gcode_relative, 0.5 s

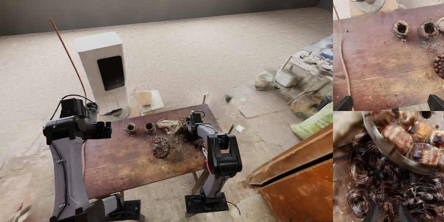R 368 -204 36, 32 7 -94, 19 -98 0, 27. L 271 261 328, 49 0 -87, 1 -100 0, 92. Camera -84 -15 873, 64 -4 -77, -8 -100 -1

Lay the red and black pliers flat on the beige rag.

T1 G91 G1 X-40.7 Y-24.2 Z44.2 A0.0 B-0.4 C0.1 S88.4
